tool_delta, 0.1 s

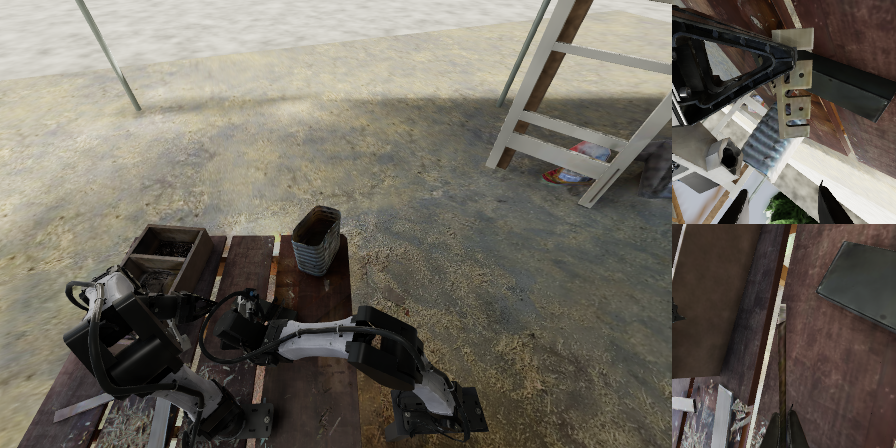R -279 759 279, -64 65 41, 76 60 23, 3. L -321 691 320, 73 59 33, -68 59 44, 38. Camera 849, 1 75 66, 100 -1 0

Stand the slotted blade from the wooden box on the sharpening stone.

R518502477490495508497 L500507495500501502500
